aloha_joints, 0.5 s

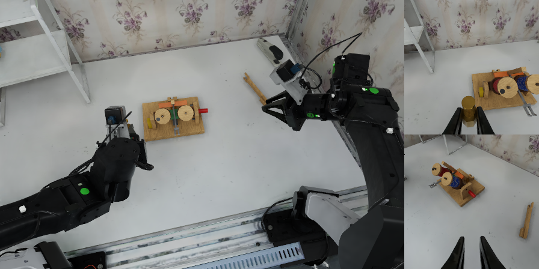R joints -21 55 47 -50 -51 -50, 247 -258 209, 60 60 -53, 70 -71 -1, 20. L joints -59 68 31 10 -49 -19, 268 96 181, 95 -12 -29, -13 -99 -5, 18. Camera -115 -8 712, 52 -12 -84, -21 -98 0
[-1.038, 1.186, 0.542, 0.175, -0.861, -0.327, 0.20, -0.366, 0.963, 0.826, -0.871, -0.884, -0.875, 0.21]

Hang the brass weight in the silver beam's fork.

[-1.305, 1.763, 0.742, 0.341, -1.171, -0.639, 0.00, -0.366, 0.963, 0.826, -0.871, -0.884, -0.875, 0.20]
